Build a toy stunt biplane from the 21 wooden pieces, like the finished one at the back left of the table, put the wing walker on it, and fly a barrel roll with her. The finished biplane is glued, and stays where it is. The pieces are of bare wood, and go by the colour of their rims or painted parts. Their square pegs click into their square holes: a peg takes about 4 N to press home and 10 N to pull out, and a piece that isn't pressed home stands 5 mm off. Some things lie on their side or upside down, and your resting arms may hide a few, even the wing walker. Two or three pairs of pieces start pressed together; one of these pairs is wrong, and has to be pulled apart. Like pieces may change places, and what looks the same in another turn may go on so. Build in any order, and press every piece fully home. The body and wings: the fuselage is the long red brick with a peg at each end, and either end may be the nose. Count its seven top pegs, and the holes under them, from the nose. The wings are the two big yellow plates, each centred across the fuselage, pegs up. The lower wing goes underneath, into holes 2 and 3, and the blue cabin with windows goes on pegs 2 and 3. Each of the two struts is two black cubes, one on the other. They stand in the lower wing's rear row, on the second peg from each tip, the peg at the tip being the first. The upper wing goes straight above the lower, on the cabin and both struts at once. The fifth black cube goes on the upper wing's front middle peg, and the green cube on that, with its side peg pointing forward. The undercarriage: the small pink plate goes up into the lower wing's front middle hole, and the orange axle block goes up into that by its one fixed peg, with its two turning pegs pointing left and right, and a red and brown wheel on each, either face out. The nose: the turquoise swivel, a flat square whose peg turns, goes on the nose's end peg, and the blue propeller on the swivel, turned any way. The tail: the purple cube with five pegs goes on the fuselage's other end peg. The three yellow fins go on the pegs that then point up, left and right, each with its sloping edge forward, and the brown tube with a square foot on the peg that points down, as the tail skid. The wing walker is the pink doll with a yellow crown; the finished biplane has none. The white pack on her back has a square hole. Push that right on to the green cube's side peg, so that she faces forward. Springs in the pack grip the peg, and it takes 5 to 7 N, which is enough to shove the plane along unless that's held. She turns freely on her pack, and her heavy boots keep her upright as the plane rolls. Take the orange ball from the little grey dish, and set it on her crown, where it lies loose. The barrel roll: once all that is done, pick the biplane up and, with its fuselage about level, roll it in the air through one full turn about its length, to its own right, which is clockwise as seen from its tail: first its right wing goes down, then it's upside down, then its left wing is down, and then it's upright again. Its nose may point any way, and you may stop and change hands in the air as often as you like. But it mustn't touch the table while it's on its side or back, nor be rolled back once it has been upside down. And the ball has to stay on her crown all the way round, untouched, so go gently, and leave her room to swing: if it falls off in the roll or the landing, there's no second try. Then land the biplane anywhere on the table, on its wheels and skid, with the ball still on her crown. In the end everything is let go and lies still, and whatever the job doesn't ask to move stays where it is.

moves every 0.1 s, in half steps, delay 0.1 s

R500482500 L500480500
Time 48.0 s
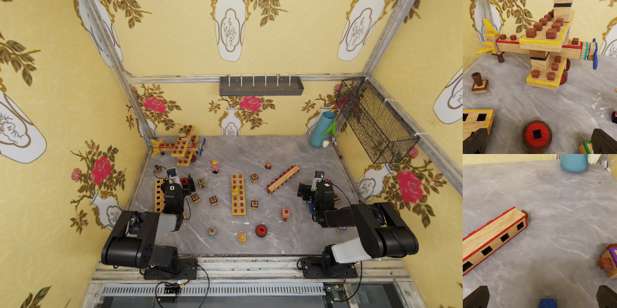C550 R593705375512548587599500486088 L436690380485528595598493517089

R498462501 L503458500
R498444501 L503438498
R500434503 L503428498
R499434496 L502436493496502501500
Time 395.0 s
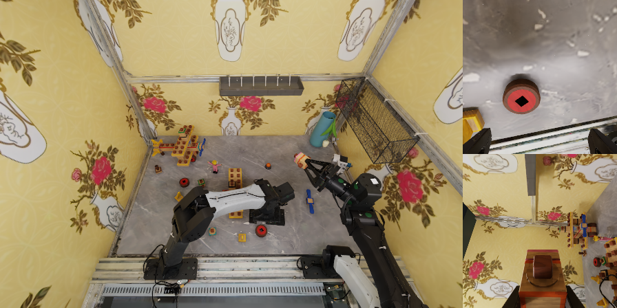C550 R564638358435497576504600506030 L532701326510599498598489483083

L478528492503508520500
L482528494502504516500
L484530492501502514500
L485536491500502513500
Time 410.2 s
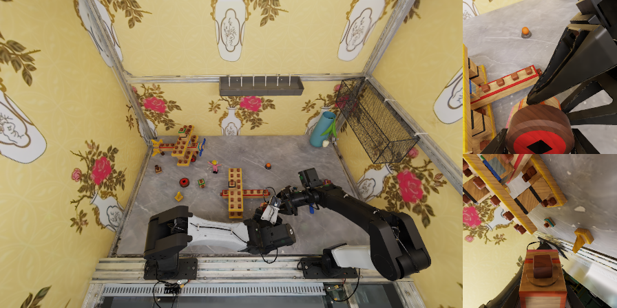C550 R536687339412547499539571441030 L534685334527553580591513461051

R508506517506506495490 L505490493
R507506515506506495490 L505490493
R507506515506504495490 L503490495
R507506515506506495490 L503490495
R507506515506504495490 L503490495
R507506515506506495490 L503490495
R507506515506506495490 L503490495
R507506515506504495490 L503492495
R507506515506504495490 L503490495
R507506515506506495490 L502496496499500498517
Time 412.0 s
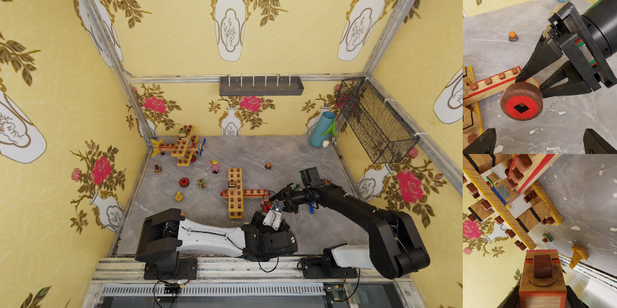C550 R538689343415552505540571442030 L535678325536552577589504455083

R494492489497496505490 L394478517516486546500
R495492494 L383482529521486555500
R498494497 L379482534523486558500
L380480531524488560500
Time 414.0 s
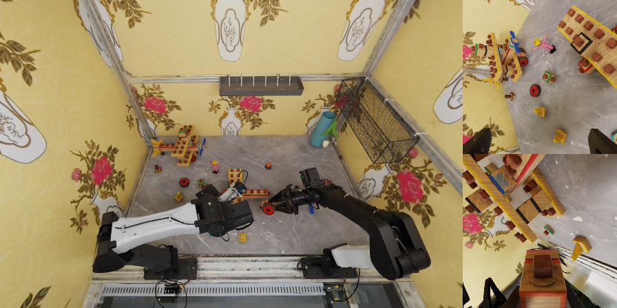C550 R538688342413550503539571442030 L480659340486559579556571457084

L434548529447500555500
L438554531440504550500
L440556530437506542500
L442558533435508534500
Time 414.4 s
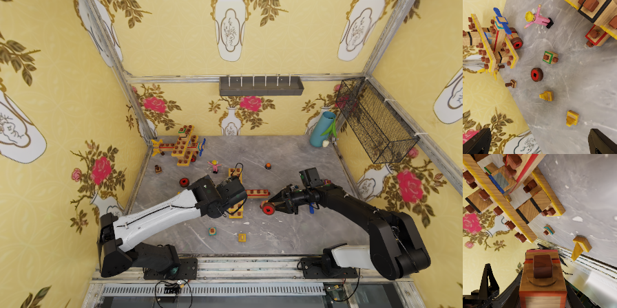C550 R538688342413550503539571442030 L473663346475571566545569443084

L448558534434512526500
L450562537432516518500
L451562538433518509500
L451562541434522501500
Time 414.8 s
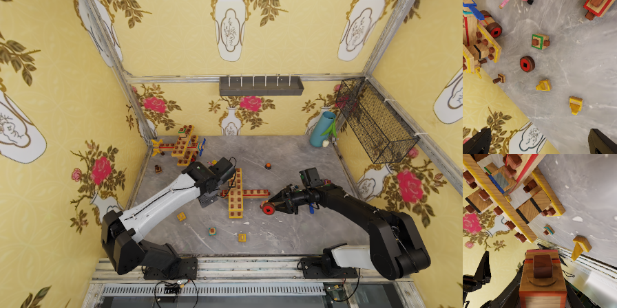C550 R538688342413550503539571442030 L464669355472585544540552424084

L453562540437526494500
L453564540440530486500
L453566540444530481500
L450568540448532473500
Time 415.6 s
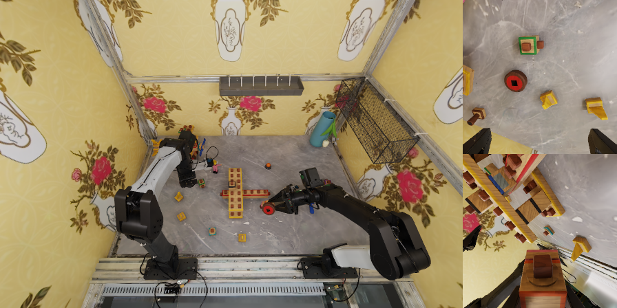C550 R538688342413550503539571442030 L449680373498599517529517406084

L454572526472528448500
L458574518474526444500
L461574515477522442500
L463574511480518439500
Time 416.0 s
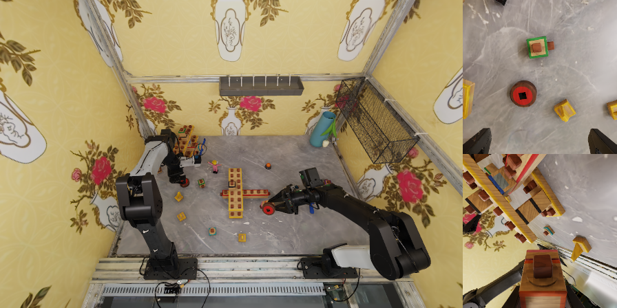C550 R538688342413550503539571442030 L440688381520597510520506402084

L464572506483514437500
L461570503489508435500
L460566498492504435500
L476550489489502447500
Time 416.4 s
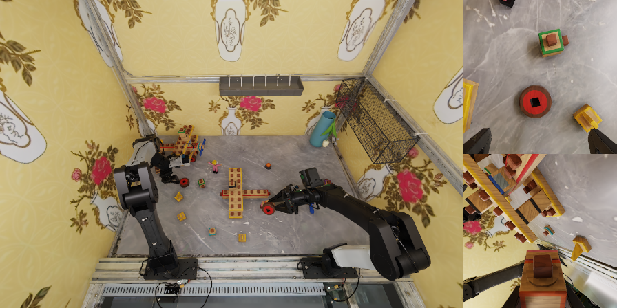C550 R538688342413550503539571442030 L431698388546588509514502401084

L480544491493500452500
L483538488494498454500
L480540485492496455500
L478542482489494457500
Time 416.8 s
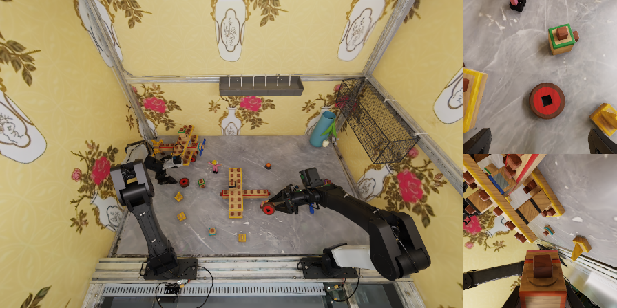C550 R538688342413550503539571442030 L427701391558580513512507401084

L491540476486494466500
L509536475482494471500
L516534472480494475500
L516540469479494476500
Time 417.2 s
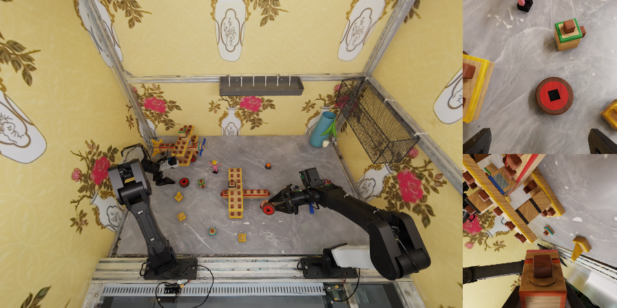C550 R538688342413550503539571442030 L425703392563576516513510401084

L520546467476494476500
L523548464474494477500
L520546464474492477500
L514544463473492478500
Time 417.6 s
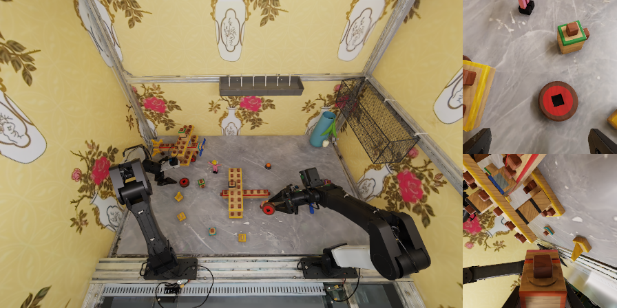C550 R538688342413550503539571442030 L427705393564575517512512401084

L509538463473492478500
L507534464473492478500
L506532462473492478500
L506534462471492480500
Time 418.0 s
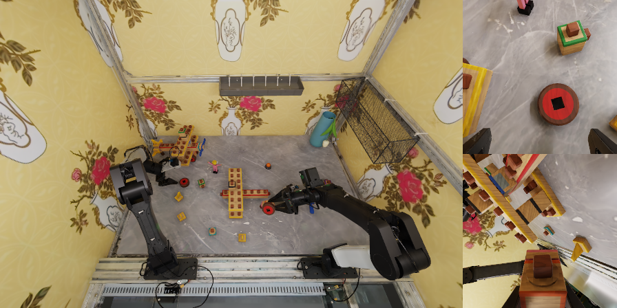C550 R538688342413550503539571442030 L428706393564575517512512401084

L509530463472494481500
L506520465476494486500
L502506473484496490500
L502498483491496495500
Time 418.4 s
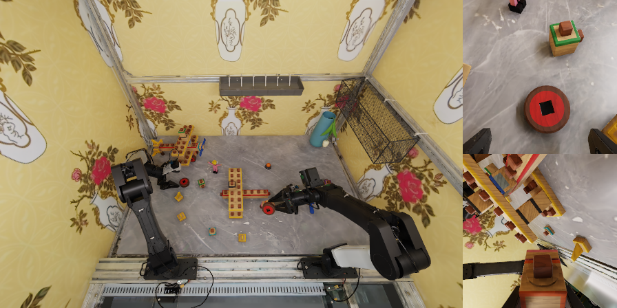C550 R538688342413550503539571442030 L429710390569572512515502401084

L503498490
L503500495
hold
hold
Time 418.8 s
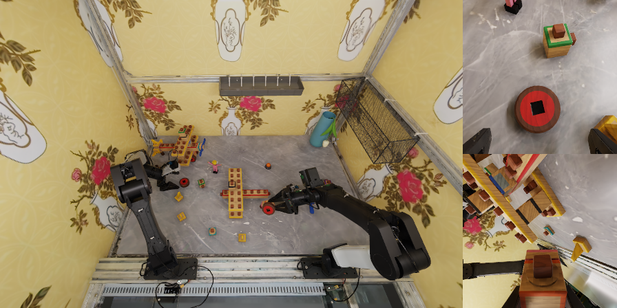C550 R538688342413550503539571442030 L429710388570570510516498401084

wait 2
L500498503
L500496503
L500496503
L498498504
L497498502
L507508505
L518518506
L523526507
L527528509
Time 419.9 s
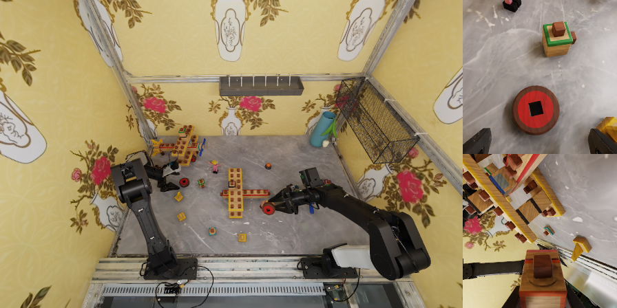C550 R538688342413550503539571442030 L430712387570570510517497401084

L527526515
L521522517
L518518516
L512514516
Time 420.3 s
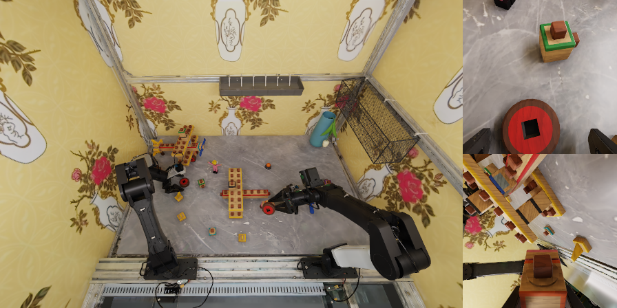C550 R538688342413550503539571442030 L434716388570571509516497401084

L513514513
L511514511
L507508509
L501502512504500499500
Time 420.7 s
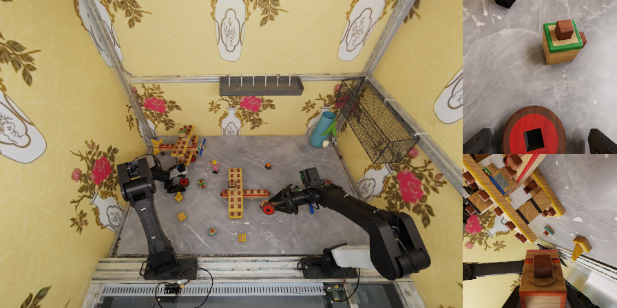C550 R538688342413550503539571442030 L436718389569571510517498401084

L499500511504500499486
L499500508504500499486
L499500508504500499460
L499500508504500499460
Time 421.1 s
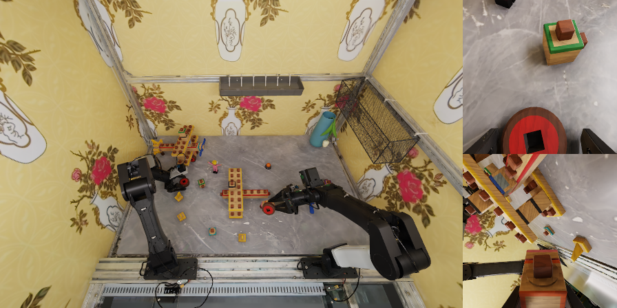C550 R538688342413550503539571442030 L436718389569571510517498401055

L499500508504500499460
L499500508504500499460
L501500507504500499460
L501500504502500499460
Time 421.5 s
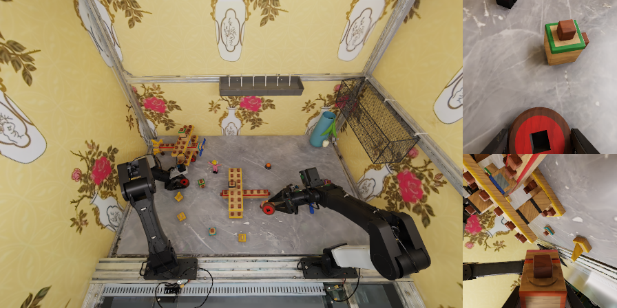C550 R538688342413550503539571442030 L436718389569571511517499401051

hold
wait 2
R496490501510494503490 L498482501
R488480501521488507490 L498462501501500502490
R484472500529482508490 L497434502
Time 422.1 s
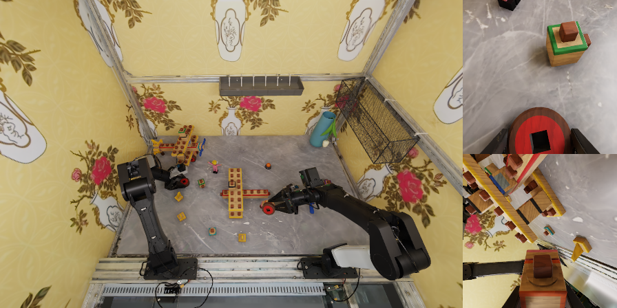C550 R537687342413550503540573444030 L436717390570571512517500401051

R483468498534480511490 L498410501
R485470497531480511490 L497386502
R486472496529480510490 L498374501
R486474496526480510490 L501378494
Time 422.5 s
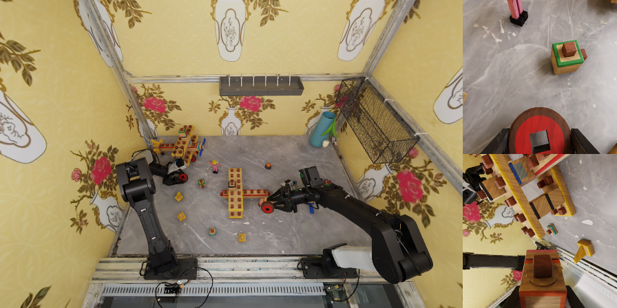C550 R535684342412547503542581458030 L435705393569571513517502401051

R486474496527482512490 L519388485493500498490
R487474493526482513490 L535396480491500495490
R488474491524482511490 L545398477489500493490
R488474491524482511490 L562402479488500491490
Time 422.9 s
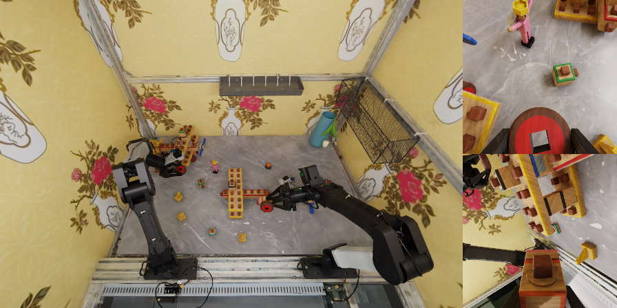C550 R534681342410544503541586470030 L437692393570570512516500401051

R488474491526482510490 L572406481487500490490
R487472493527482512490 L576412480486498488490
R487472493527482512490 L578418479486498488490
R488472494527482512490 L579422478486498486490
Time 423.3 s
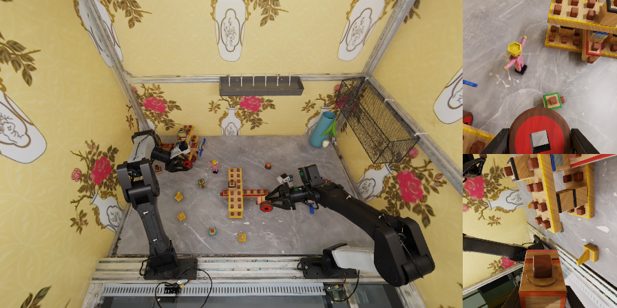C550 R533679342409541501541590482030 L448682392574567506515493401051

R488472494527482512490 L579424478487498487490
R489470493527484512490 L581424474487498487490
R488470491527484512490 L583426473487498487490
R488470491527484512490 L582426471487498487490
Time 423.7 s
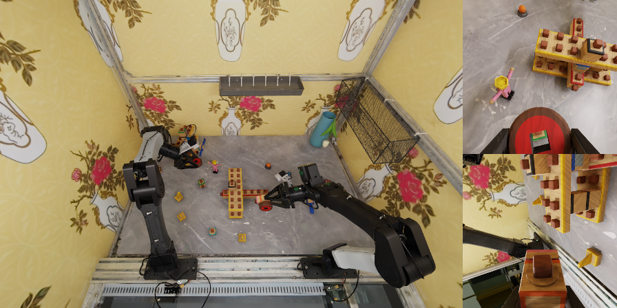C550 R532676341408539500539592493030 L460675390577564501513486402051

R488472491527482512490 L580428470484498487490
R489472493527482512490 L579430468484498487490
R489472493528482513490 L578432466484498487490
R488472491528484513490 L579432461483500488490
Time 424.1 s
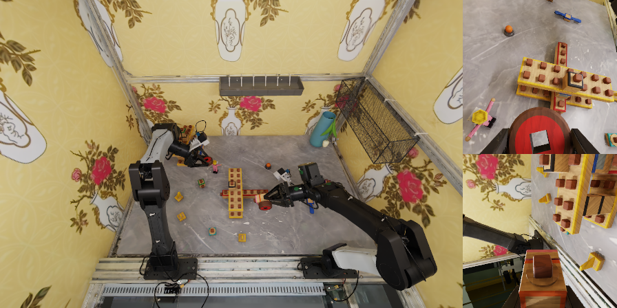C550 R530673341407536499536593505030 L473669387581559495511477403051

R490472490528484513490 L576432458483502488490
R490470490527484512490 L575432456483502488490
R491472489527484512490 L574432452483502488490
R490474490527482512490 L572432449483502488490
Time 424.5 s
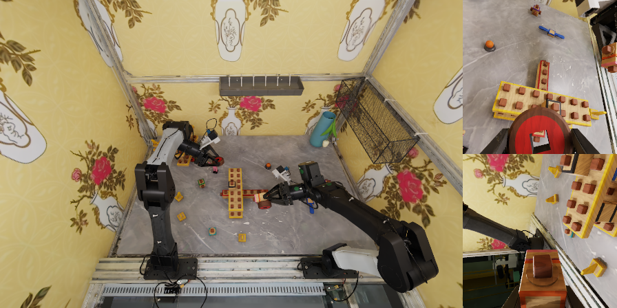C550 R529670340406533498532593519030 L487663381584553486507465407051

R491472489529482510490 L570432447483502488490
R490470490530484512490 L568432444481504489490
R490472487527484512490 L565434441481504489490
R492474486527484512490 L564436439480506491490
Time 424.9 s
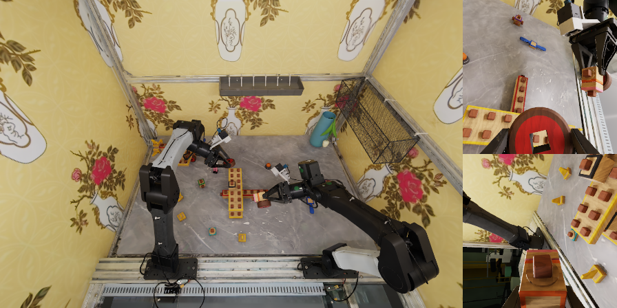C550 R528668340405531496528591530030 L498657374585548479502456410051

R492474486527484512490 L562436436480506491490
R493474488528484513490 L559436433480506491490
R491472489528484513490 L555436431478506492490
R491470489528484513490 L553438428478508492490
